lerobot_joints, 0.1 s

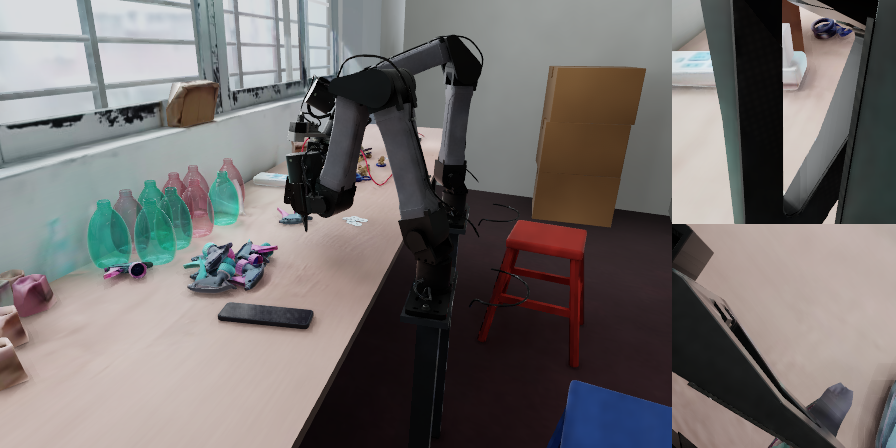R joints 26 88 67 -38 -13 -22, 326 -24 144, 34 43 -84, 78 -63 0, 24. L joints -18 110 34 68 54 15, 335 -19 114, 30 -95 -10, -95 -28 -14, 31. Camera -70 1050 428, 28 -90 -34, -95 -30 0
{"right_j1.pos": 25.6, "right_j2.pos": 87.5, "right_j3.pos": 67.2, "right_j4.pos": -38.3, "right_j5.pos": -13.0, "right_j6.pos": -22.2, "right_grip.pos": 26, "left_j1.pos": -17.6, "left_j2.pos": 109.6, "left_j3.pos": 33.6, "left_j4.pos": 67.9, "left_j5.pos": 54.1, "left_j6.pos": 14.7, "left_grip.pos": 34}

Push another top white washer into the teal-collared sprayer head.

{"right_j1.pos": 25.8, "right_j2.pos": 89.6, "right_j3.pos": 67.5, "right_j4.pos": -36.1, "right_j5.pos": -12.8, "right_j6.pos": -21.4, "right_grip.pos": 24, "left_j1.pos": -17.6, "left_j2.pos": 109.6, "left_j3.pos": 33.6, "left_j4.pos": 67.7, "left_j5.pos": 54.1, "left_j6.pos": 14.7, "left_grip.pos": 0}
